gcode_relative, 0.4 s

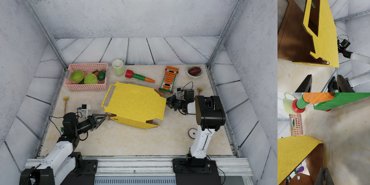R 395 -189 39, 47 76 -44, -12 -44 -89, 2. L 235 171 135, 56 -79 -26, -8 -36 93, 41. Camera -140 -36 950, 55 1 -83, 0 -100 -2

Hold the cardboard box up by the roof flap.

T1 G91 G1 X0.0 Y0.0 Z0.0 A0.0 B0.0 C0.0 S0.0
T2 G91 G1 X15.8 Y-11.5 Z0.0 A-0.1 B-0.9 C-0.3 S40.0
